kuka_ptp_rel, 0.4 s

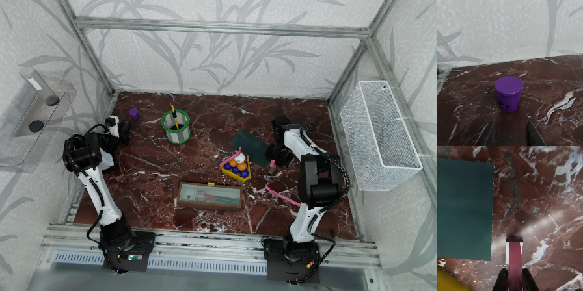R joints 8 107 74 -56 0 39, 335 -258 47, -1 0 -100, -51 -86 0, 11. L joints 26 137 55 75 39 5, 506 429 44, 97 -23 -9, -24 -97 0, 30. Camera -139 -43 972, 51 3 -86, 6 -100 0

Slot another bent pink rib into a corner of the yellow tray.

R: PTP_REL {A1 4.61, A2 8.15, A3 15.82, A4 -7.55, A5 0.03, A6 3.37}
R: GRIP(0.0)
L: GRIP(29.6)
